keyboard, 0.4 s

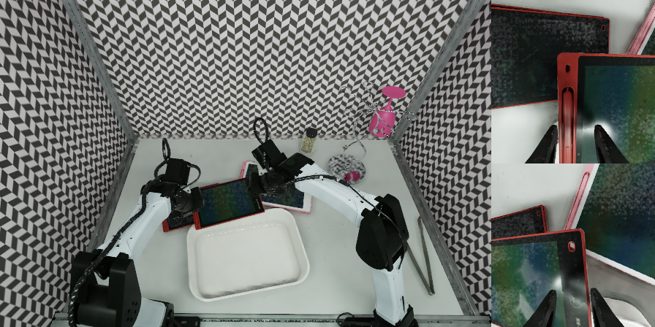R 32 752 503, -36 88 32, 93 32 18, 33. L -160 763 447, 16 91 37, 93 -27 26, 34. Camera 882, 0 77 63, 100 0 0

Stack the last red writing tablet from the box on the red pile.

R> a24 f8 w35 i1 j1 L> a21 f8 w34 i1 q1 x1
